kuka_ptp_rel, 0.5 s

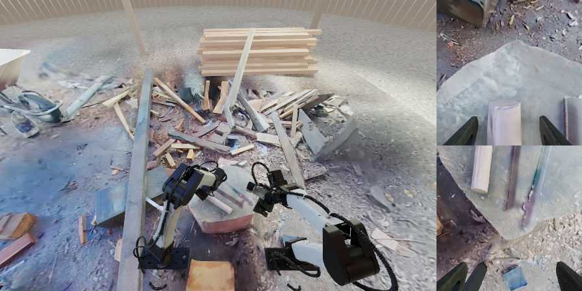R joints 14 73 37 -37 -18 -44, 228 -161 346, 20 36 -91, 87 -49 0, 93. L joints -33 128 69 -31 -29 -88, 346 143 220, 26 41 -88, 82 -57 -2, 65. Camera -107 22 1157, 66 2 -75, 1 -100 -2

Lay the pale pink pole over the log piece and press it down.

R: GRIP(93.7)
L: PTP_REL {A1 -0.01, A2 -0.06, A3 -0.02, A4 -0.05, A5 0.00, A6 -0.01}
L: GRIP(64.7)
